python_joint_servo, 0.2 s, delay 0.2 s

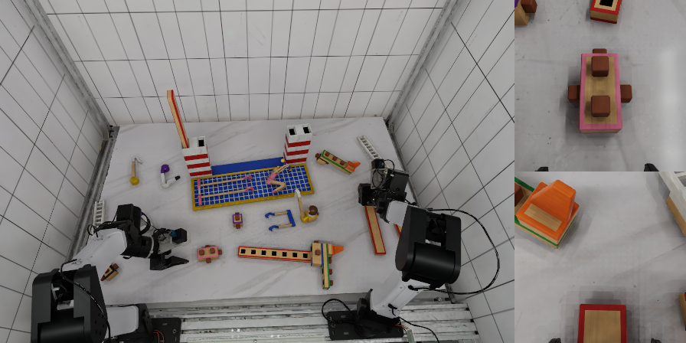R joints -18 99 45 9 -12 -12, 413 -403 34, 71 -2 -71, -2 -100 1, 53. L joints 7 79 36 -46 46 88, 203 204 56, 8 -72 -69, -99 -12 1, 53. Camera -99 -2 933, 55 -2 -83, -4 -100 0
right.servo_j([-0.312, 1.736, 0.788, 0.157, -0.203, -0.212])
right.gripper.move(0.053)
left.servo_j([0.117, 1.378, 0.621, -0.798, 0.810, 1.544])
left.gripper.move(0.053)

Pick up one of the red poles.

right.servo_j([-0.300, 1.808, 0.810, 0.199, -0.186, -0.192])
left.gripper.move(0.054)
